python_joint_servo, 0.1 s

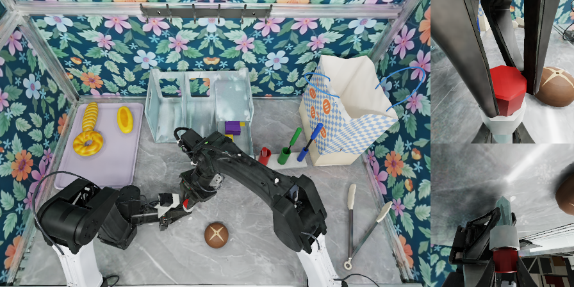R joints 44 127 112 -72 -33 95, 252 70 104, -36 41 -83, -76 -65 1, 23. L joints -17 114 19 74 59 20, 252 76 44, 19 -96 -22, -98 -19 0, 21. Camera -5 -2 853, 53 -1 -85, 0 -100 1
right.servo_j([0.772, 2.222, 1.956, -1.249, -0.578, 1.659])
right.gripper.move(0.023)
left.servo_j([-0.299, 1.989, 0.334, 1.286, 1.024, 0.345])
left.gripper.move(0.021)

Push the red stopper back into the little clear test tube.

right.servo_j([0.776, 2.235, 1.973, -1.260, -0.570, 1.661])
right.gripper.move(0.012)
left.gripper.move(0.011)
